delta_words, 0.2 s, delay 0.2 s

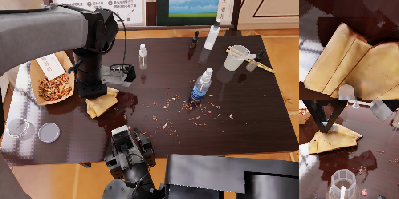R -56 530 141, -33 33 88, 93 -5 37, 64. L -152 526 263, -17 98 -6, 28 -1 -96, 19. Camera 551, 1 91 42, 100 -2 0

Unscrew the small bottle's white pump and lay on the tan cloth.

R right 19 up 76 near 15 tipnear 3 ccw 3 tipright 2 close 6 L up 9 away 3 tipaway 2 tipright 1 open 12
